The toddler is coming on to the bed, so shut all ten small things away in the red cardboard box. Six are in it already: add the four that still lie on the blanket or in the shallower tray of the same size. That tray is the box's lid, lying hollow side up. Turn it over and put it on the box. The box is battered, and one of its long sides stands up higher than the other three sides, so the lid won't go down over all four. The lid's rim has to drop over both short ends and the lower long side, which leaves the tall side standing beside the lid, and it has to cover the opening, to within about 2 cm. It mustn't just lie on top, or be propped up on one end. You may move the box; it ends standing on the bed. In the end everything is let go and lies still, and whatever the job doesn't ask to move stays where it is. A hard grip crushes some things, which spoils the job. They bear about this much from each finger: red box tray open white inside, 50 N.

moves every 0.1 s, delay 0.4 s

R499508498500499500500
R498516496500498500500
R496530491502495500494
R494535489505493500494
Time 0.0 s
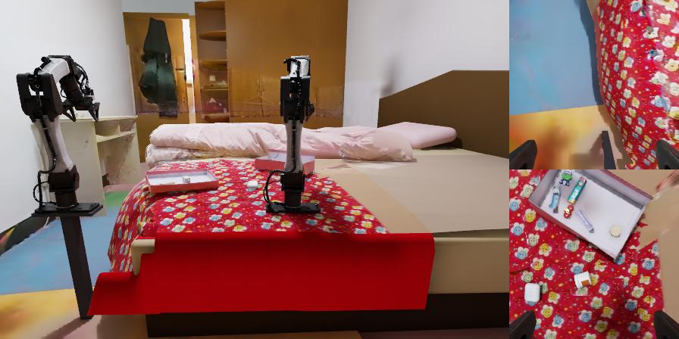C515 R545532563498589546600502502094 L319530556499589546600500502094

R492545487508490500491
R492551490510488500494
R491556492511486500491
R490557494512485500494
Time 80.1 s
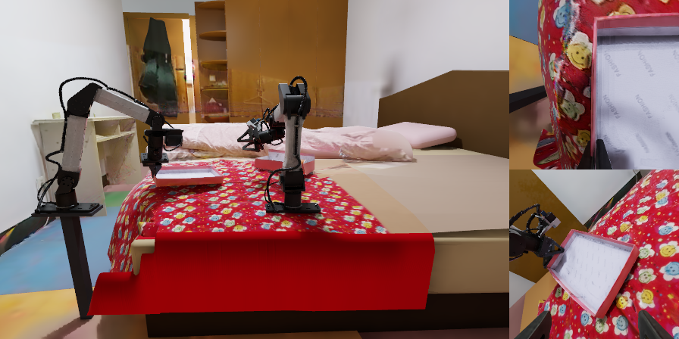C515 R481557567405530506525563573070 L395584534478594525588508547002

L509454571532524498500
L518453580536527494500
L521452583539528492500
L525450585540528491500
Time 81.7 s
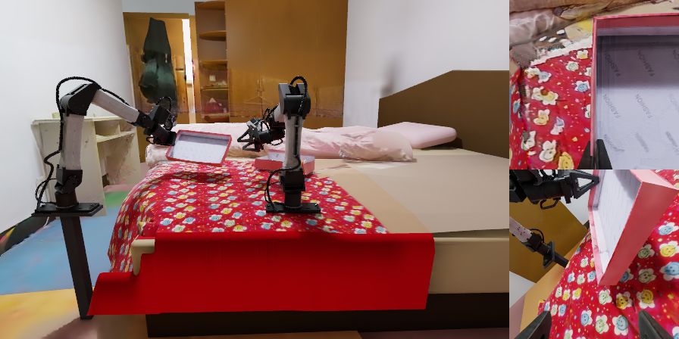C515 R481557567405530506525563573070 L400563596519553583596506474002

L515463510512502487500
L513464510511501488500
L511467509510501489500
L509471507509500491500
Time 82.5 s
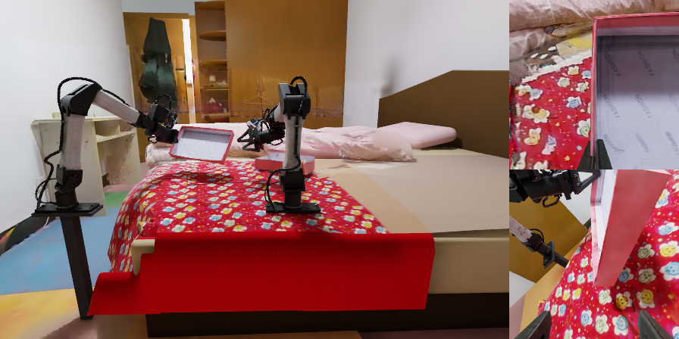C515 R481557567405530506525563573070 L404558598527546585595503469002

L501491501
L500495500
L500498499
L499498499
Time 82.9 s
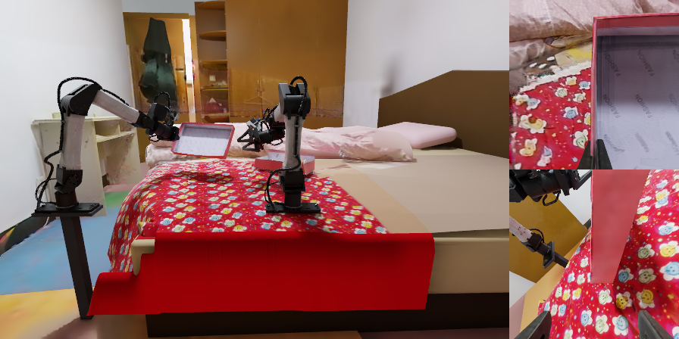C515 R481557567405530506525563573070 L405555600529541587595501468002

L499498499
L499499499
L499498499
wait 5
R493504501
R485508502
R476514505500501501500
R472522507
R474524509499504501500
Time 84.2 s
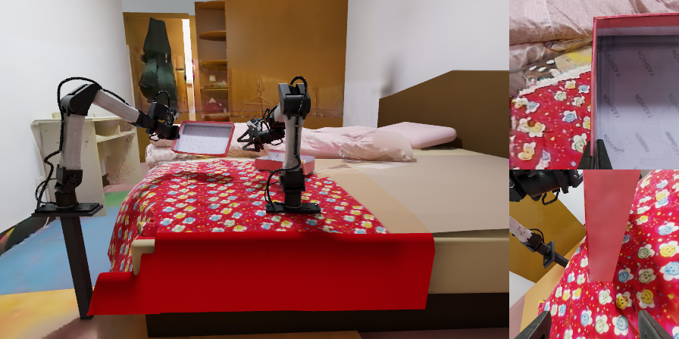C515 R481557567405530506525563573070 L406553600529539587595499468002

R477518511501505501500 L500503499
R482511511503505501496 L500503500
R484507511503504500500 L500503500
R487507509503504500494 L500502500
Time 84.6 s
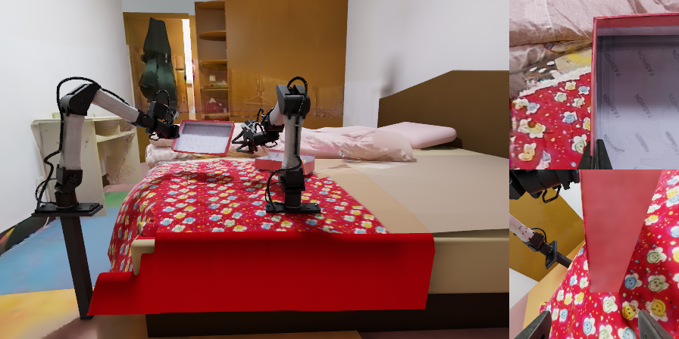C515 R473560567404529503522565573070 L405552600529538587595499468002

R489509508502504500500 L500503500
R493507506502503500494 L500502500
R497508505501503499495 L500502500
R500508504501503499488 L500502500
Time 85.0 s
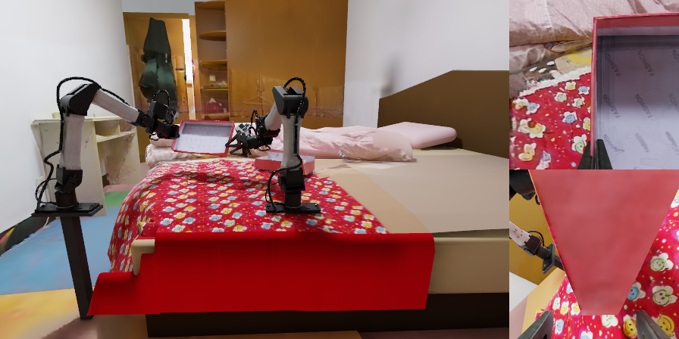C515 R467563568404528504522565573066 L405552600529538587595499468002

R500508503501503499490 L500502500
R500507503501502499487 L500502500
R500508502501502499490 L500502500
R500508502501502499487
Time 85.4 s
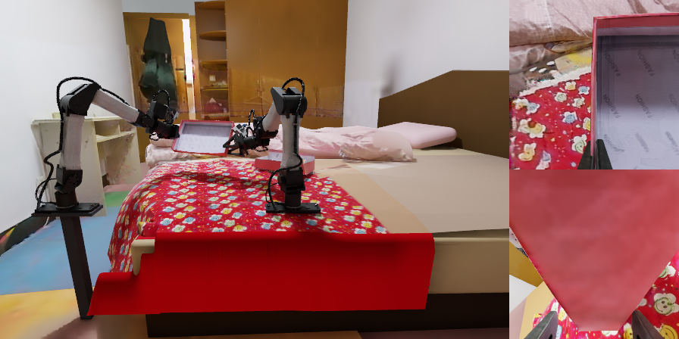C515 R464563569404528505523565573057 L405552600529538587595499468002

R500506501501501500491
R499502501501501500490
R500501501501501500494
R500500502500501499494
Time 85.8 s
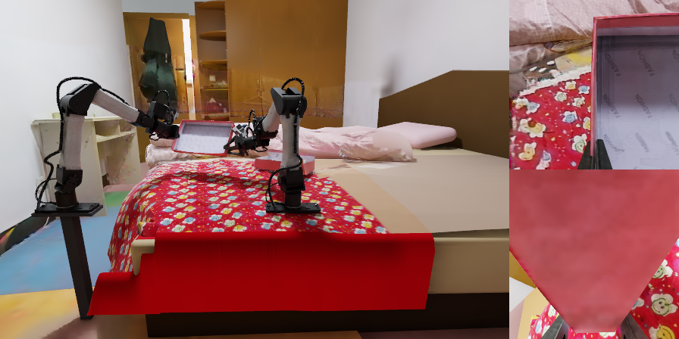C515 R464564570404528506524564573041 L405553600529539587595499468002

R500500502501501499494
R500500502500501499504
hold
hold
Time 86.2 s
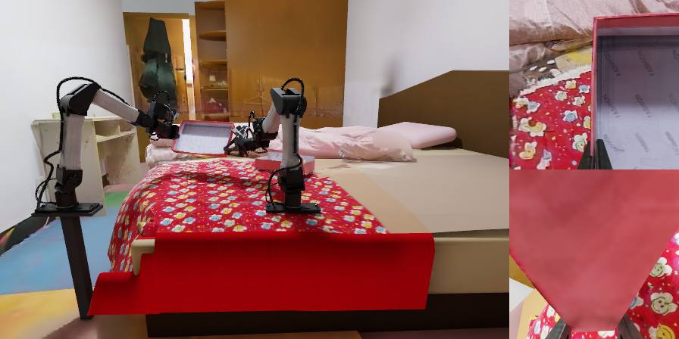C515 R464565569404528507524564573037 L405553600529539587595500468002

hold
L500500500500499500526
L500500500500499500526
R500498499 L499501500500500500516
R498493497501497503500 L498507499
R498491497502496503500 L495504490
R498491497502497503500 L492501481
R498491497502497503500 L486496468
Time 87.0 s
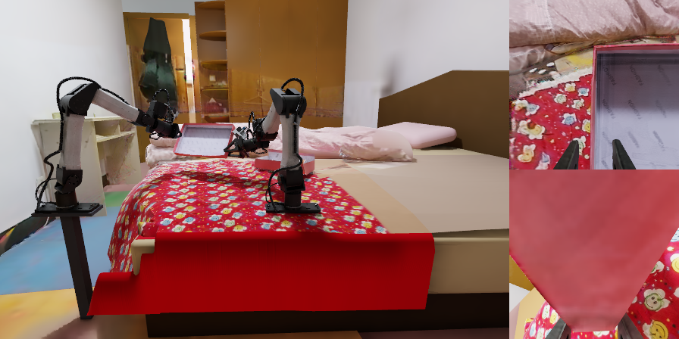C515 R464567571406531510529564571037 L406551600530538588595498469027

R498491497502497503500 L482492458
R498492498502497503500 L482497456497500503500
R499493500503498502500 L481507458496500505500
R499494501503499501500 L496525471495504505500
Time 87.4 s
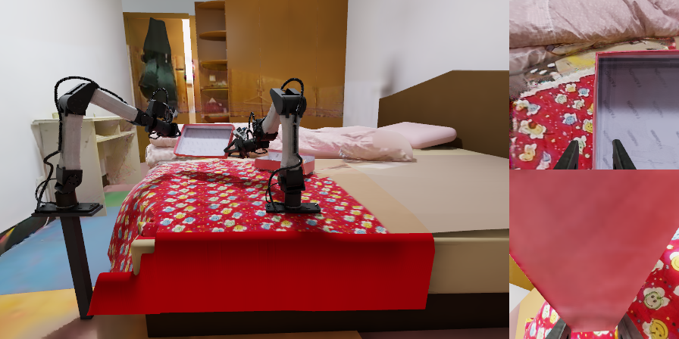C515 R464568571406531509529565571037 L404549599530537588595497469027

R499495502503500501500 L512538481495508506500
R503495505506500500500 L531541491497513505500
R507495508508500498500 L543537497500517502500
R516495513513501495500 L546537500500518502500
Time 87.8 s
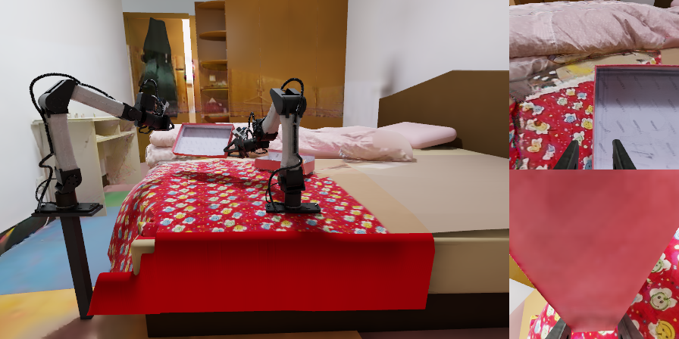C515 R464567569405530507526566571037 L400539587534531589594494466027

R523496516516501493500 L544535500501517502500
R535499522520502489500 L542528499502517502500
R541500524524502486500 L542522499503516501500
R548499527530501482500 L542519500504516500500
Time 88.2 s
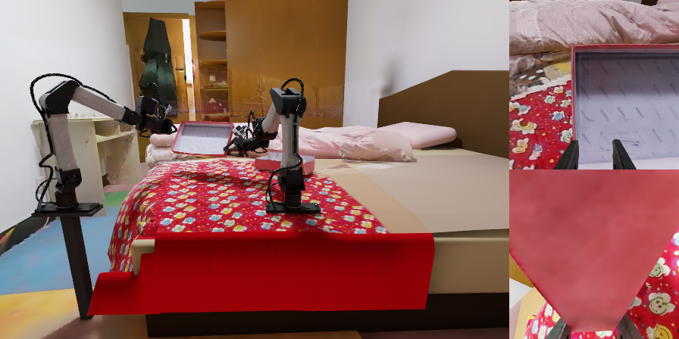C515 R464565570405529507525562575037 L407544585542530586591493458027

R553502528533502480500 L543516501504516499500
R558505527535502478500 L543515501504517499500
R561507525535502477500 L542516500504517500500
R562507522535501476500 L542518499504517500500
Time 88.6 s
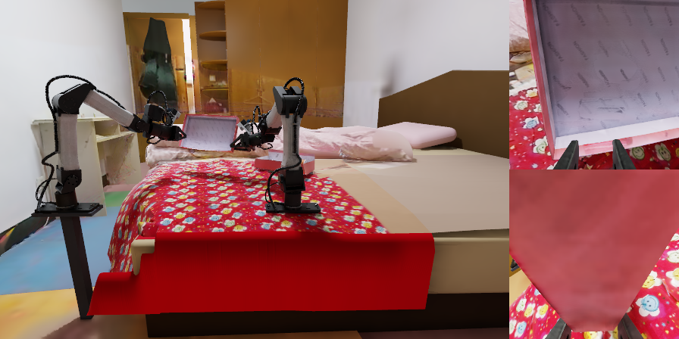C515 R473561579407533516529541587037 L417551586553529579584492447027

R562506521536501476500 L542520498504516500500
R563506519536501477500 L543521498504516500500
R563507517535501477500 L543522497504516500500
R564507515536501478500 L542522498504516500500
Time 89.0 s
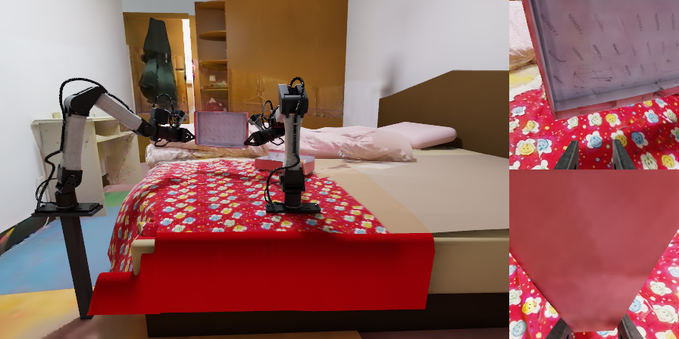C515 R490559589414539533535499594037 L427552588564524573576491436027

R563507514536501479500 L541522497504516500500
R562511511536500480500 L541524497504517500500
R560516507534499481500 L540525496504517501500
R559520504532498482500 L540527495504517501500
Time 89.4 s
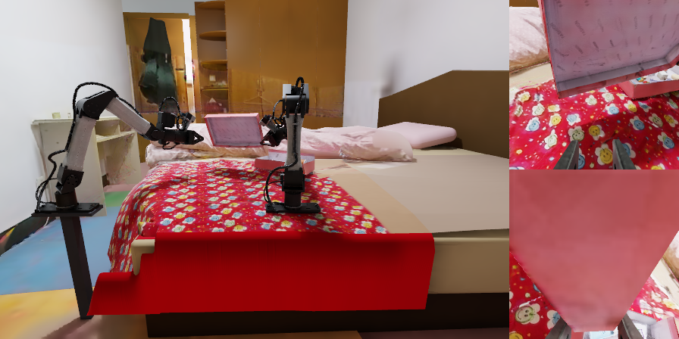C515 R509558596423539550532456584037 L438554589574519565567490426027

R560521501532498483500 L540528495504516501500
R559519498532498484500 L540529494504516501500
R558518495532498484500 L540531494503516501500
R554518493531498485500 L539532494503516501500
